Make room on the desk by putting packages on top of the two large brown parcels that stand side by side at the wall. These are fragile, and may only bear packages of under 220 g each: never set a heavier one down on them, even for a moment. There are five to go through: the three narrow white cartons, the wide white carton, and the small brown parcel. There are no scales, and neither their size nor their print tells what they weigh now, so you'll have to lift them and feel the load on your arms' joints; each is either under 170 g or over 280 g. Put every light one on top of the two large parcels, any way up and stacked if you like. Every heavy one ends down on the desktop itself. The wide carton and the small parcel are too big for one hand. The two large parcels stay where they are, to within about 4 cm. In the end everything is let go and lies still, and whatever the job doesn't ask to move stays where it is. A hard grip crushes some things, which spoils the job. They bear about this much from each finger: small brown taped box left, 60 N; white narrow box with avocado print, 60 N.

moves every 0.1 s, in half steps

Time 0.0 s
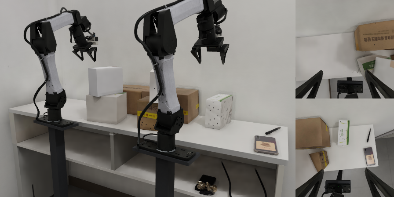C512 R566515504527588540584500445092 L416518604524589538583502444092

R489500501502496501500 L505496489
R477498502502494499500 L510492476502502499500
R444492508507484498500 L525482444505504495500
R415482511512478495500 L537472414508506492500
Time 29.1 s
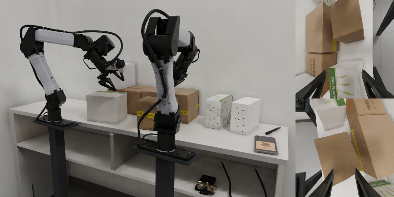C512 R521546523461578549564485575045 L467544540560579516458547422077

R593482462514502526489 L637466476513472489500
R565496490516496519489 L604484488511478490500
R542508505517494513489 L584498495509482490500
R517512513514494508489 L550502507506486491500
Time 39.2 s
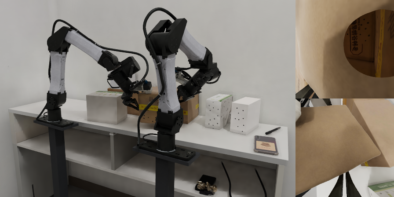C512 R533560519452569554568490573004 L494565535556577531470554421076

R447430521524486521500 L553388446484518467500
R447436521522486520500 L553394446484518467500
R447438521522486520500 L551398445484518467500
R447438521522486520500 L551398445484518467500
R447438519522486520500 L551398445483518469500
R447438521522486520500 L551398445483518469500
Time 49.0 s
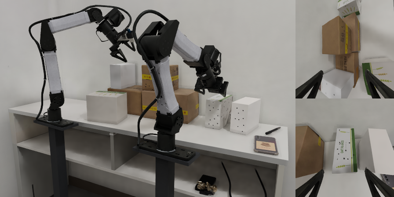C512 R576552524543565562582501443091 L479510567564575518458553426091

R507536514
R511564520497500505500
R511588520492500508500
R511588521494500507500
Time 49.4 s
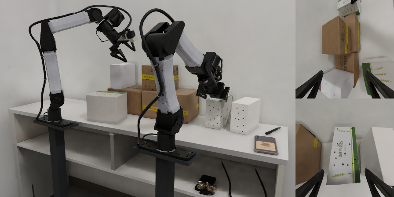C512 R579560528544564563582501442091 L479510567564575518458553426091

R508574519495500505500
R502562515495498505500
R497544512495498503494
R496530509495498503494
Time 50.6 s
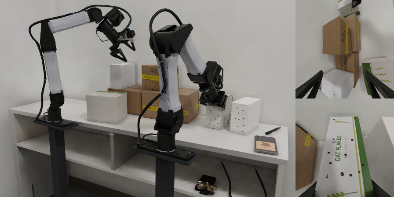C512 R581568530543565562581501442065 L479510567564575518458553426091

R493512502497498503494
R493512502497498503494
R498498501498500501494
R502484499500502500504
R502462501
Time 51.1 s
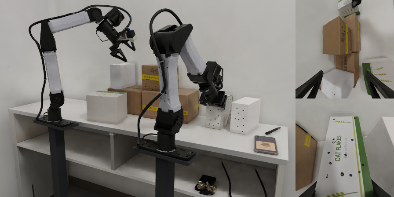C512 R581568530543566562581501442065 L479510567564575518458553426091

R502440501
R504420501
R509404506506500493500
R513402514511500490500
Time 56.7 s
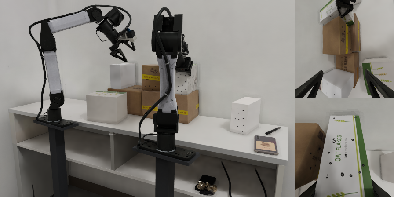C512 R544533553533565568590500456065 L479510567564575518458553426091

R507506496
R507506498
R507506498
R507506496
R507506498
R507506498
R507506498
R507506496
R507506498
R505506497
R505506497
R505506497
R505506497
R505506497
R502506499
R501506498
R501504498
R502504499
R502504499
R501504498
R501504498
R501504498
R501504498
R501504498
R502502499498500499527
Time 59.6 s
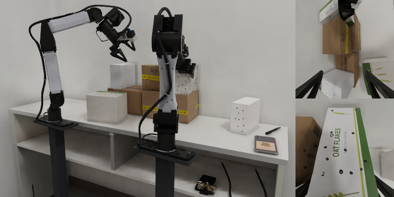C512 R544536551533569565589499455091 L479510567564575518458553426091

R487430478507500498500
R482384464511500497500
R474342456520500495500
R470324455524498494500
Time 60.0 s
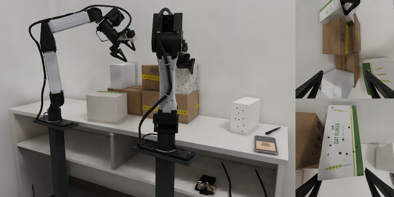C512 R542530545533573560589497455091 L479510567564575518458553426091

R470332455524500494500
R478368465520500495500
R484396473519500497500
R492426483517500498500
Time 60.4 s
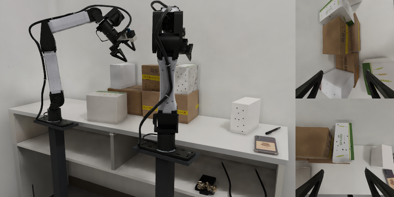C512 R538513540534570563589498455091 L479510567564575518458553426091

R493440488515500498500
R494448490515498498500
R494448490515498498500
R496450491513498497500
R496450491513498497500
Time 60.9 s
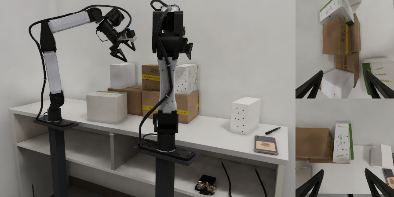C512 R538513539534570563589498454091 L479510567564575518458553426091

R496450493515498498500
R496450493515498498500
R496450493513498497500
R496450493513498497500
R496450493515498498500
R496454493513498497500
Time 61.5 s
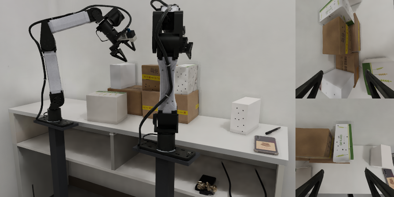C512 R538512539534570563589498454091 L479510567564575518458553426091

R496454493513498497500
R496454493513498497500
R496454493513498497500
R496454493513498497500
R496460493513498497500
R496472493509498498500
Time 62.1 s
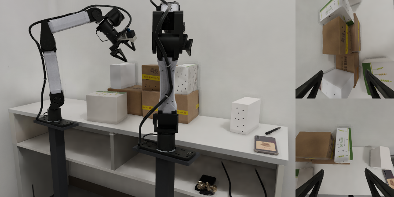C512 R537508539534567566589500455091 L479510567564575518458553426091

R499486498
R499492502
R499494502
R499496502
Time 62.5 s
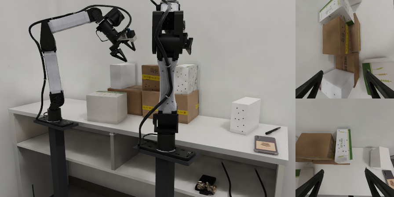C512 R537507538534566567589500455091 L479510567564575518458553426091

hold
hold
hold
hold
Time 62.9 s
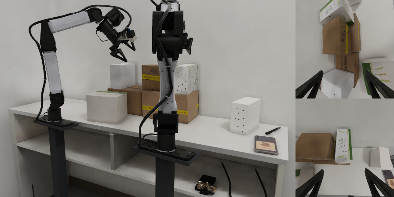C512 R537507538534566567589500455091 L479510567564575518458553426091

hold
hold
hold
hold
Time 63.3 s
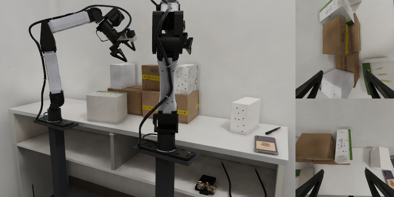C512 R537506538534566567589500455091 L479510567564575518458553426091

hold
hold
hold
hold
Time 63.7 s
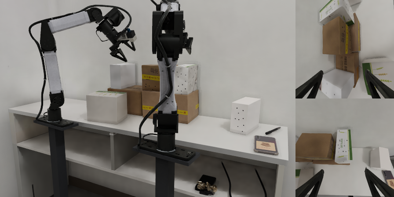C512 R537506538534566567589500455091 L479510567564575518458553426091

done
